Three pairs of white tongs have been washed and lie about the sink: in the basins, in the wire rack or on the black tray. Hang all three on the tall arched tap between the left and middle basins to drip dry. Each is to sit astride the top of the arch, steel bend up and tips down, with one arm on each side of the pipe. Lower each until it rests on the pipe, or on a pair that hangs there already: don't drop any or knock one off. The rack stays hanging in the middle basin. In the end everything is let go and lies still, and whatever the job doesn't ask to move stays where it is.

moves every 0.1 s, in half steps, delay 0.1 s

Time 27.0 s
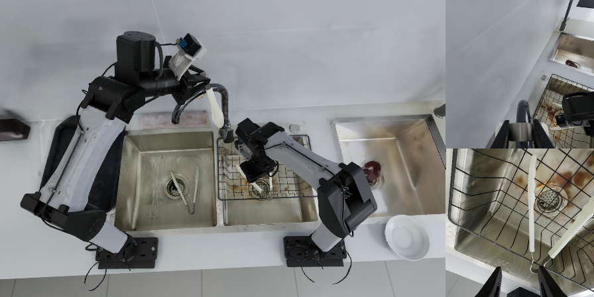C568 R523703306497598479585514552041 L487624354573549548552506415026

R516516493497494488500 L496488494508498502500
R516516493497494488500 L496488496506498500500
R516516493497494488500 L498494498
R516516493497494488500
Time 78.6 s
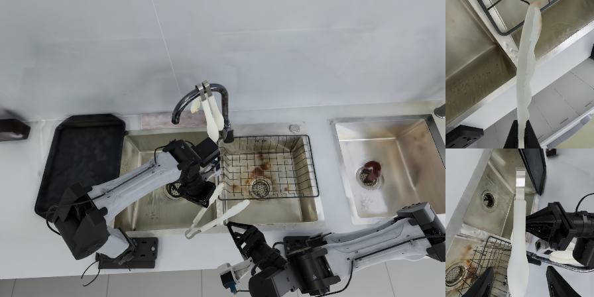C568 R503677264435547560474412540059 L484692282524588458584460463008

L502490496
L502490498
L502492498
R490502505 L502492498
R477506513498502500500 L502492498
R465510518 L502492498
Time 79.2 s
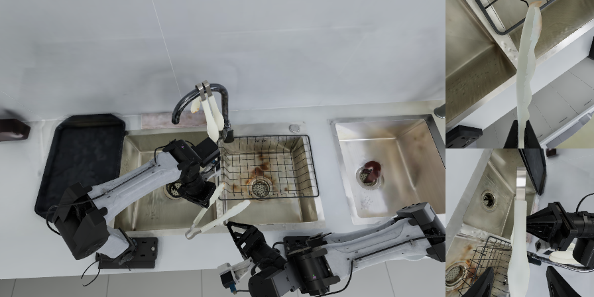C568 R503678264435547560474412540059 L484691281524587458583459463008

R459510518 L502492498
R459506512496496506500 L502492498
R468500504496494508500 L500492500
R472502502498494506500 L500492500
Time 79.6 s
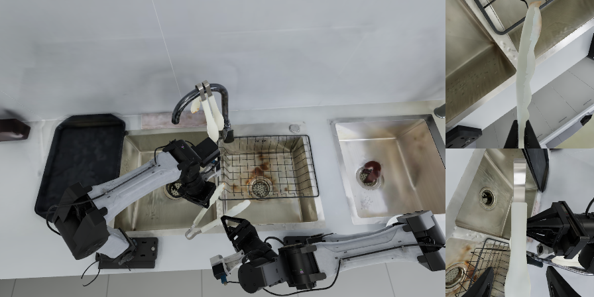C568 R498680268438548562474413542059 L484691281525587457583458463008

R476506503498494504500 L500494500
R478510505 L500494500
R480510505 L500494500
R482506505 L500494500
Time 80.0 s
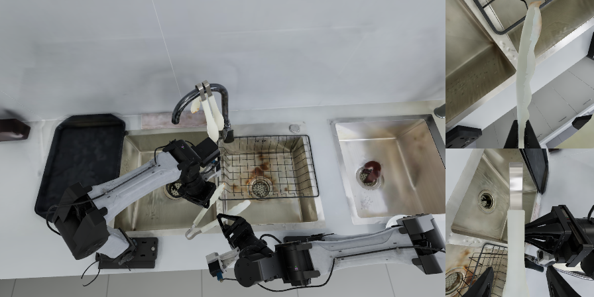C568 R496681270437548561474413542059 L484691281525587457583458463008

R482506505 L500494500
R486504503 L500494500
R488504501 L500494500
R490504499 L500496500
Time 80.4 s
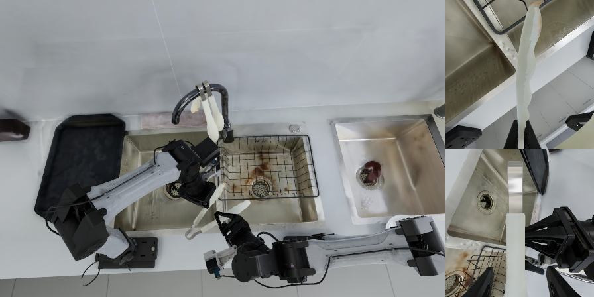C568 R494682271437548560475413542059 L484691281525587457583458463008

R492504498
R494504498
R494502498
R496502498
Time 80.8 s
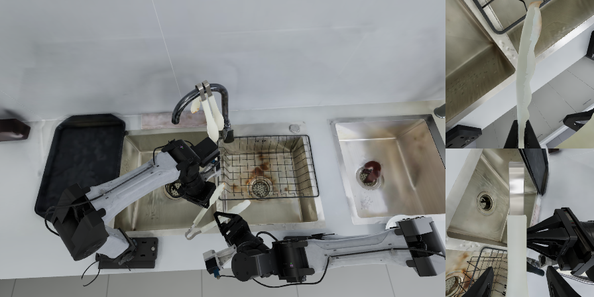C568 R494682271436548560475413542059 L484690281525587457583458463008

R496502498
R496502498
R496502498
R496502498
R496502498
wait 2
R498500500502500502460
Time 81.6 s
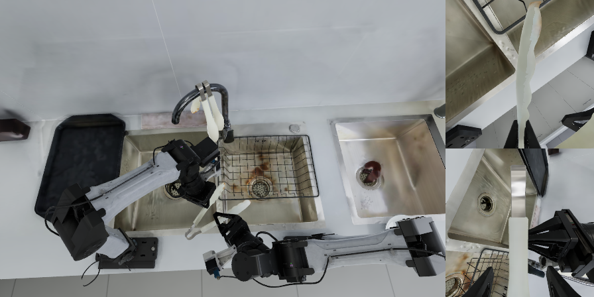C568 R493682270435548559475413542059 L484690281525587457583458463008

R498500500502500500460
R500500502500500500460
R498496502502500502478
R498496502500500502479
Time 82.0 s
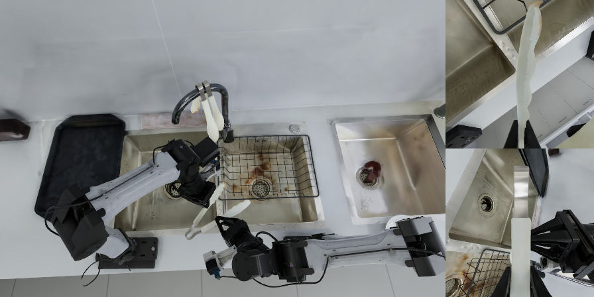C568 R493682270435548559474413542022 L484690281525587458583458463008

R498496502500502502479
R498496502
R498496502
R498496502
R498496502
R498496502
R498496502
R500496502
R500496502
R500496502
R500496502
R500496502
R500496502
R500496502
R500496502
R500496502 L502500500500500500536
L500500500500500500536
R500496500 L500500502500500500525
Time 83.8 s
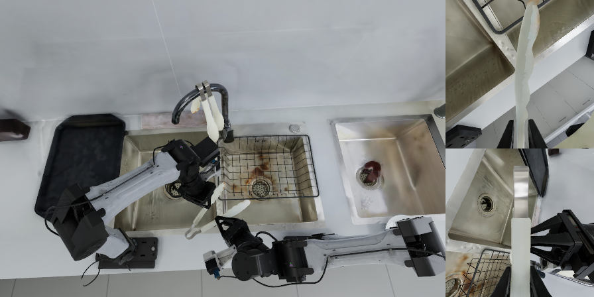C568 R493682271435548559475413542022 L484690281526587457583457463029

R498496498 L498502506
R498496498 L496504506
R498496498 L494504508
R498496498 L491492514
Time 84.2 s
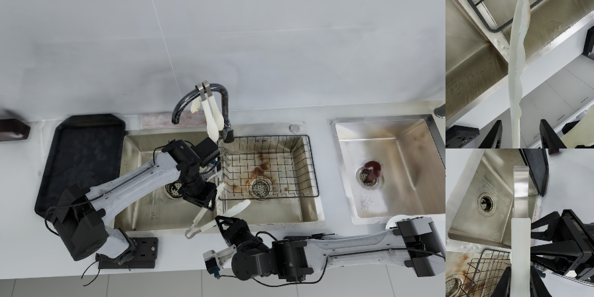C568 R493683271435548559475413542022 L485690280527586456582456464042

R498494498 L487480519
R498494500 L476458529504500504500
R498494500 L462446534502498506500
R496490502500500504490 L434450530502490508500
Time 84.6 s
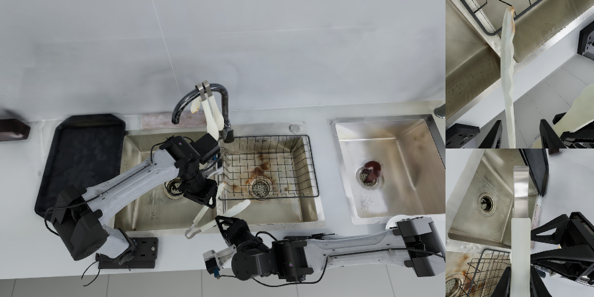C568 R493683271435548559475413542022 L485685283529586457581455463042

R492484504498502508490 L411460519499482510500
R490482505495502510490 L405472507499480510500
R483470509491504516490 L400480505497476510500
R477460509487506521490 L398492506495472510500
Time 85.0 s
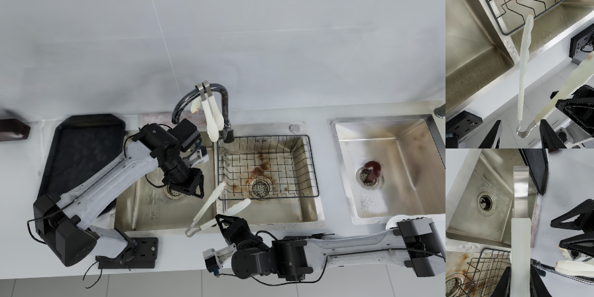C568 R493682272436548560476413543022 L476675287535586462583453470042

R474458507485506523490 L405500509495474512500
R470450508480506529490 L413504521495472512500
R467444514478508535490 L418506534495470510500
R469448514480506533490 L426510536493472512500
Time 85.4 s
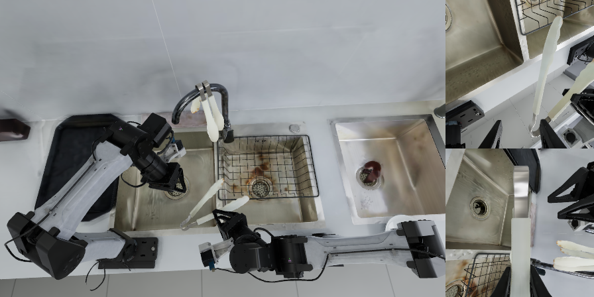C568 R491677275436545562487414550022 L464672291541586469587453485042

R467444512480504535490 L437512547493474512500
R467440512478504535490 L447512557493478510500
R469438514480504535490 L452512568495478510500
R467426520478504543490 L460518574495480510500
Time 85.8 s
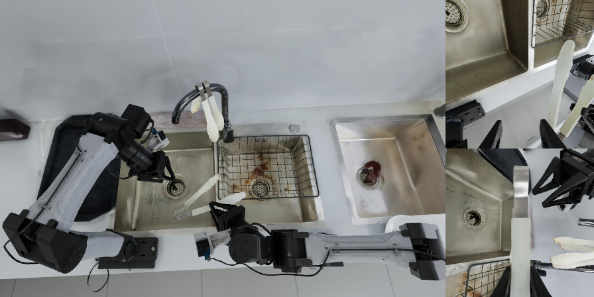C568 R488670279434541562503418557022 L456672299545585474588453500042

R467418524475506547490 L468520572493484510500
R471434514482502537490 L477520551493490510500
R471424514482502541490 L478522543493492510500
R473420519480502543490 L476520535493492510500
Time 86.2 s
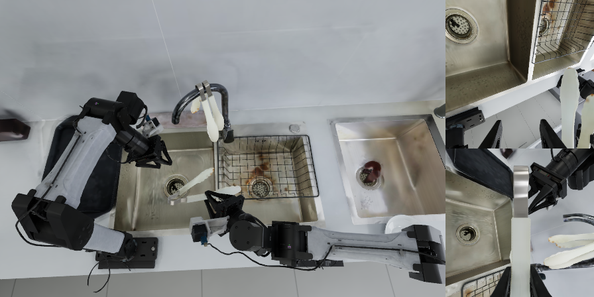C568 R485661284431536563520425563022 L453672310547585477588454507042

R477432517484500537490 L476518531495492510500
R479420519484500543490 L477520523493492510500
R479416519481500547490 L479520517493494510500
R481426515486498539490 L479520515493494510500
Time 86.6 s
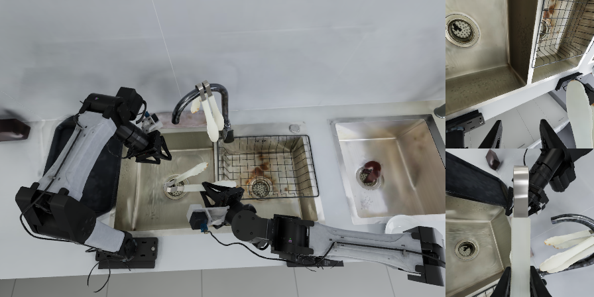C568 R483653289429530564534435568022 L453672313547585478588454508042

R483412517486500545490 L479520513493494510500
R483408519485498547490 L479520511493496510500
R485424513488498539490 L479518509495496510500
R487414517488498543490 L481518509495496510500
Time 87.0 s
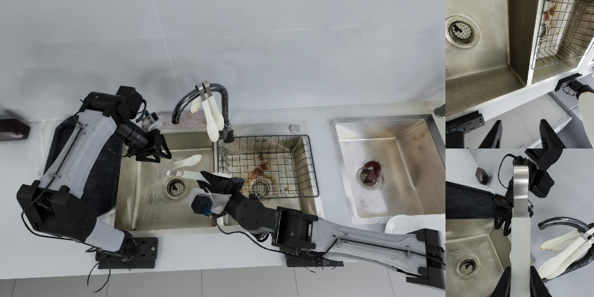C568 R482644294428522566548447570022 L453673314547585478588454509042

R489408517487498547490 L480518507493496510500
R491418514490496542490 L480518507493496510500
R497408518490496546490 L480518507493496510500
R499404518489496549490 L480518505493496510500
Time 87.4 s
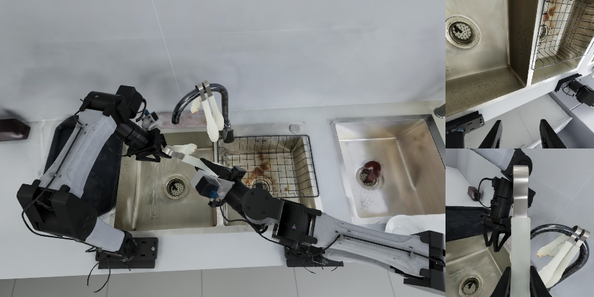C568 R482635299428514568558460571022 L453673315547585478588453509042

R497412514492494544490 L480520505493496510500
R499404516494496546490 L482518503495496510500
R501402520492496546490 L484514501495498510500
R503410520494498542490 L486514501495498510500
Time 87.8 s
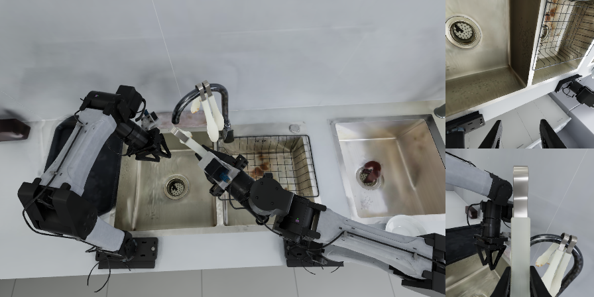C568 R483625304428505570567475571022 L452673315547585478588454510042

R508410528494502542490 L486514501495498510500
R510412537492506542490 L486514501496498508500
R510420537492508536490 L486514501496498508500
R512422545492512536490 L486512501496498508500
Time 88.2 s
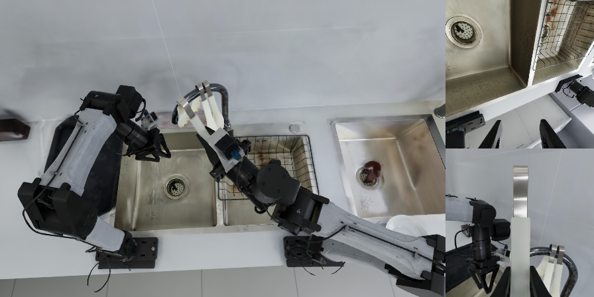C568 R484614311433498574574491567022 L452673315547586478588454510042

R515428551492516536490 L486512501496498508500
R515438551492516532490 L486512501496498508500
R499458560491516526490 L486512501496498508500
R482472565487514521490 L486514501496498508500
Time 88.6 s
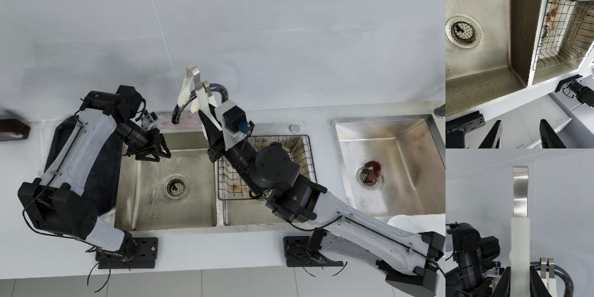C568 R486606320441493580580505560022 L452673315547586478588455510042

R475482563487512517490 L488512501498498508500
R465506554485508509490 L492508500498498506500
R457526546486504501490 L494506500
R452534541486500497490 L494504500
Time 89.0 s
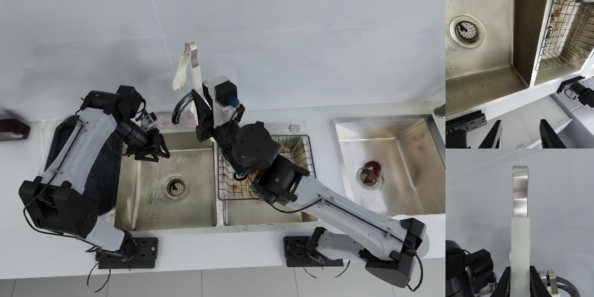C568 R481605331448496585584514552022 L451674316545586478589456511042

R454550538482498493490 L496504500
R458560532480498491490 L496504500
R463560524480496491490 L496504498
R471568512480496491490 L496504498
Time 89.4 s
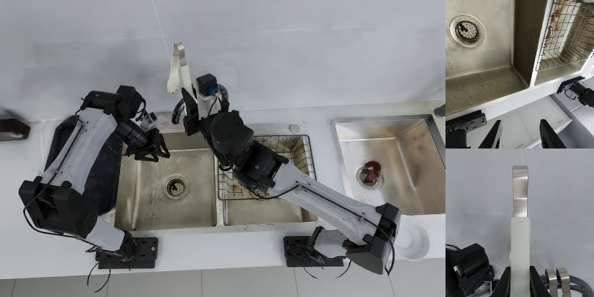C568 R474615338449507586586515549021 L451674316545587478589457511042

R482576505481496489490 L496504500
R488578499481496489490 L496504498
R494580494484496491490 L496504500
R494584492488494493490 L496504500
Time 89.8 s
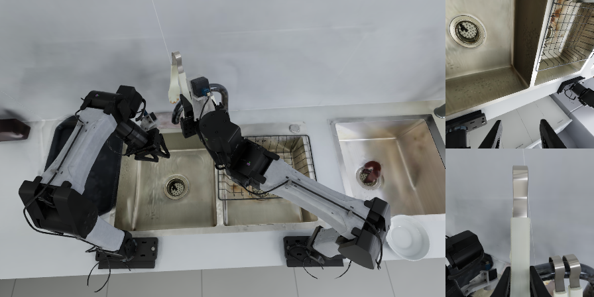C568 R472624339450517585587516547021 L451674316545587478589457511042

R497576490490494493490 L496504498
R495544490496494500490 L496504498
R494518492502494506490 L496504498
R495510490504494508490 L496504498
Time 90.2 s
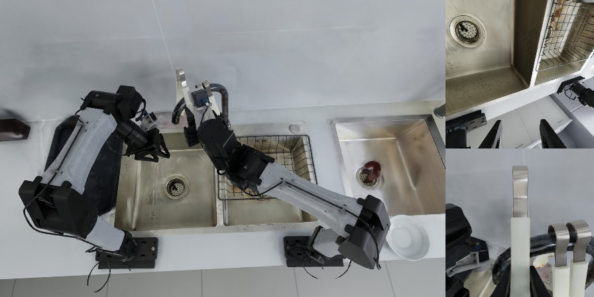C568 R473637339452525584588513546021 L451674316545587478589457511042

R495510490504494508490 L496504498
R495504488504494508490 L496504498
R495494488506494508490 L496504498
R497496488506494508490
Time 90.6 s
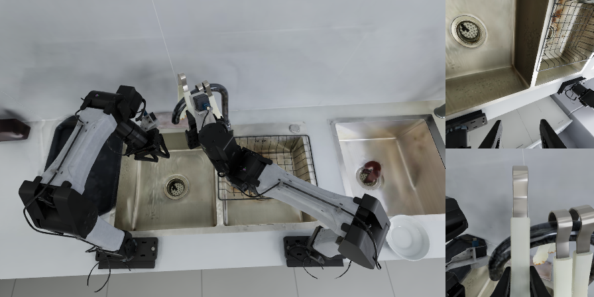C568 R473641339452525584588514546021 L450675316544587478590457512042

R499500488504494506490
R499502486504494504490
R499502486502494502490
R501502486500494500490
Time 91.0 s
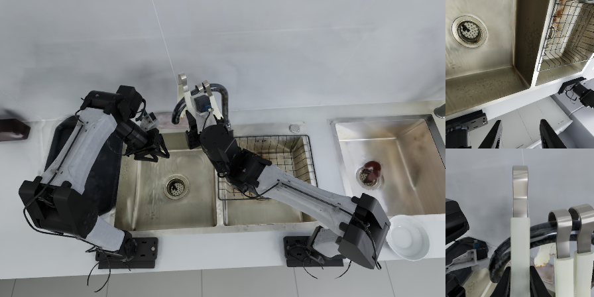C568 R473641339451523584587515546021 L450675316544587478590458512042

R501502486
R501502486
R501502486
R501502486
R501502486
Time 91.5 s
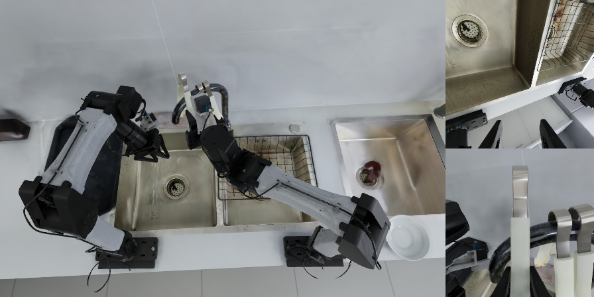C568 R473641339451522584587515546021 L450675315544587477590458512042

R501500488
R501500490
R501500490
R499498490
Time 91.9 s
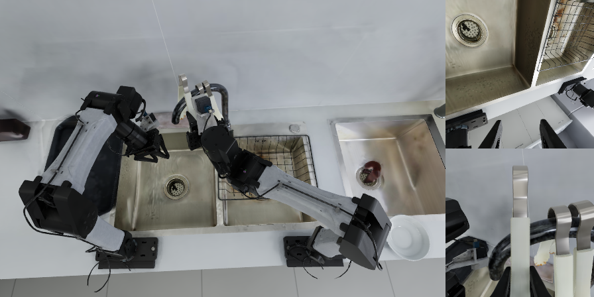C568 R474642338451523584587515547021 L450675315544587477590458512042

R498496492
R498494492
R498494492
R498496492
R498496492
R498494492
R498496492
R502504494
R506512494
R510522495
